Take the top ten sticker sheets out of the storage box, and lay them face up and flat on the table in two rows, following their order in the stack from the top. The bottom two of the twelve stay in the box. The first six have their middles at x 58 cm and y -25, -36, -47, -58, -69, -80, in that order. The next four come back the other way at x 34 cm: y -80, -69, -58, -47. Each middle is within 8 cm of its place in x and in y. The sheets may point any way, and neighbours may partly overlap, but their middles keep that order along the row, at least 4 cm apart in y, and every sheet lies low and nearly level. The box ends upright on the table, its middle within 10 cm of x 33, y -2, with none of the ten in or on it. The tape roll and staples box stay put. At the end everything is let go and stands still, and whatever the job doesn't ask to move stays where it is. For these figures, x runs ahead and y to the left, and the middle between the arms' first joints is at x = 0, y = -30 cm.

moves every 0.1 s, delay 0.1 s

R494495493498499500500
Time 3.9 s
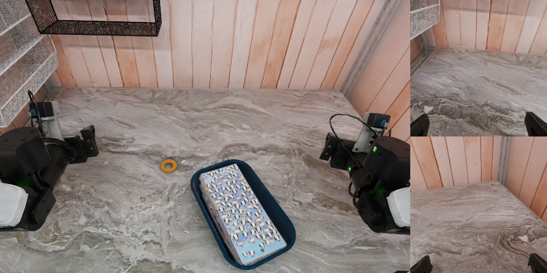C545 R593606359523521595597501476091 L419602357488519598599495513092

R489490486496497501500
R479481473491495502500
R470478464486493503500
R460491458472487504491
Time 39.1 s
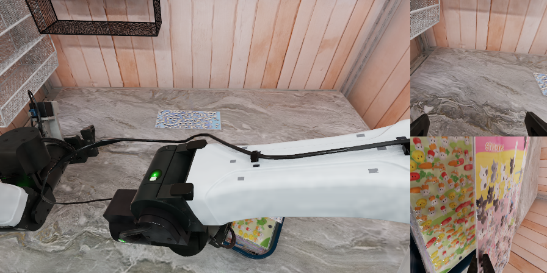C545 R512601311535570563533428562005 L419602357488519598599495513092

R497507551501495499495
R495509568502492498495
R494511578502490497495
R491513586503489497495
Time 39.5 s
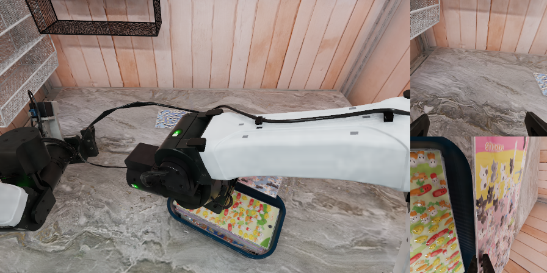C545 R513603328535570562534429562005 L419602357488519598599495513092

R487511590504487498495
R483508592504486499495
R481505593505486500495
R481505593505487500495
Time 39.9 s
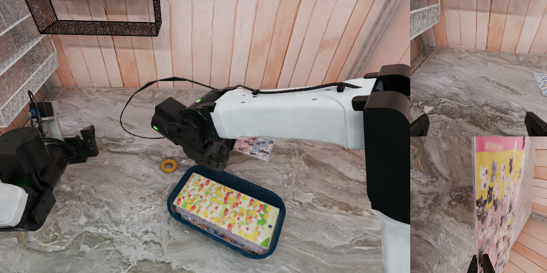C545 R514609355534569564528427563005 L419602357488519598599495513092

R482507591504487500495
R483515585503487501495
R484521580502487501495
R486531558501489501495
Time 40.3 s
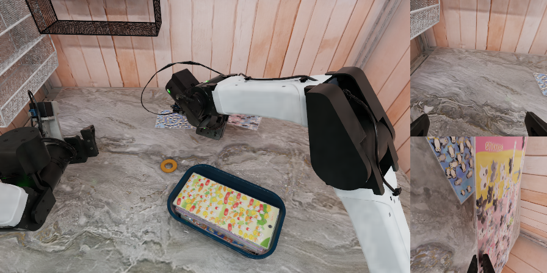C545 R513614384531566568524425562005 L419602357488519598599495513092

R487538539501490501495
R488534520501492501495
R486526513502493503495
R486514508503494504535
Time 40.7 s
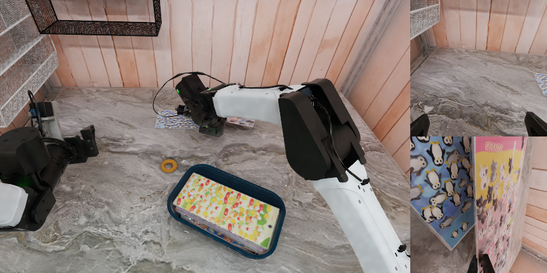C545 R513626396530566569520425564005 L419602357488519598599495513092

R488508504502495503535
R489505501501496503525
R490504501501496502500
R491505500500496502500
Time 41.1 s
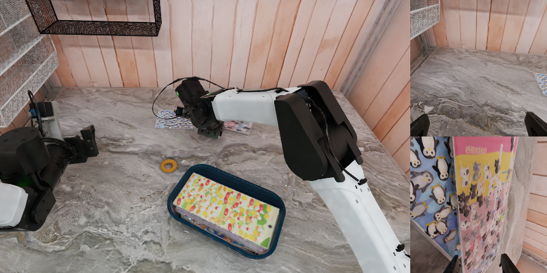C545 R512627397528566570520425563038 L419602357488519598599495513092

R492505500500496502500
R493505500500497502500
R493504500500497502500
R494502500
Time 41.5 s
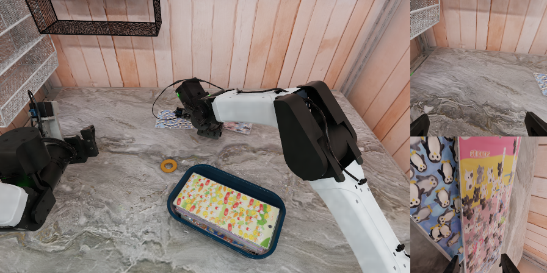C545 R511628397526566571520425563038 L419602357488519598599495513092

R496501500
R498501499
R498500499
R499500498
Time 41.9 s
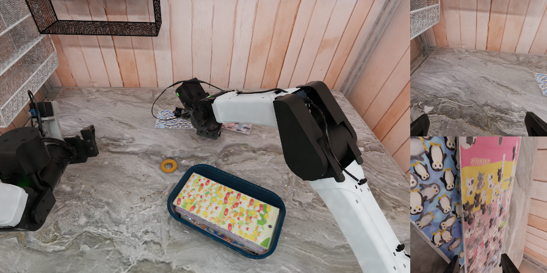C545 R510628398524566571520424563038 L419602357488519598599495513092

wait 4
R497492491
R494483484
R492465476
R491448472
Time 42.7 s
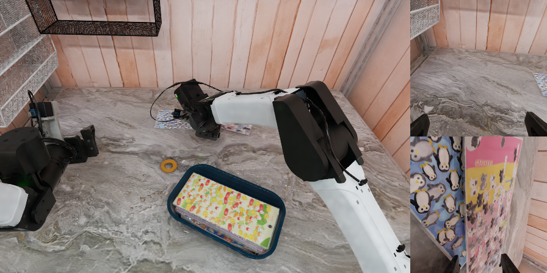C545 R509628395524566571518425564038 L419602357488519598599495513092

R494433462499503502500
R499423454498505505500
R505437438494508506500
R508456424490509507500
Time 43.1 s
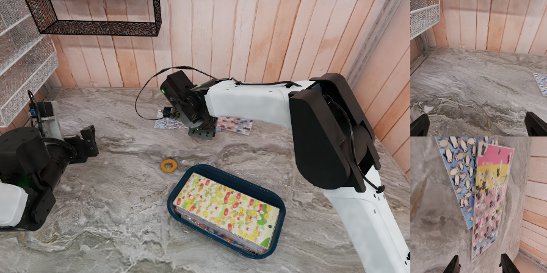C545 R504614382522570568517428568038 L419602357488519598599495513092

R511479413485509506500
R512492409482510506500
R512494410482511507495
R512491411483512508495
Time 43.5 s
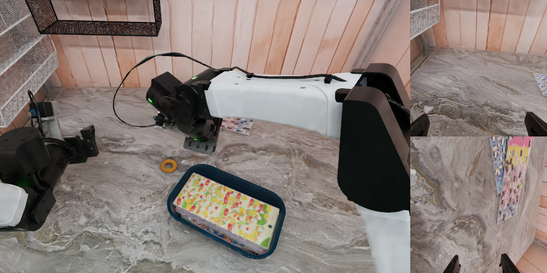C545 R504608356521580557523440577038 L419602357488519598599495513092

R512488412484512508495
R511487412484512508500
R510488414484512508500
R511489417484512507500
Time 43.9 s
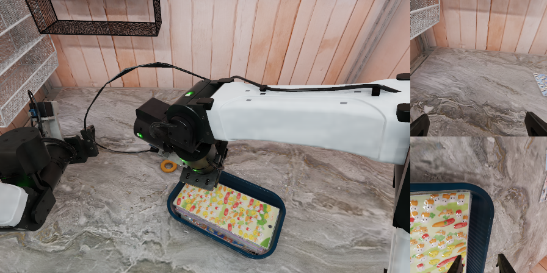C545 R504607328518590541531456584033 L419602357488519598599495513092

R511496433486511506500
R511502447489510504500
R511509471493509502500
R509512488497508502500
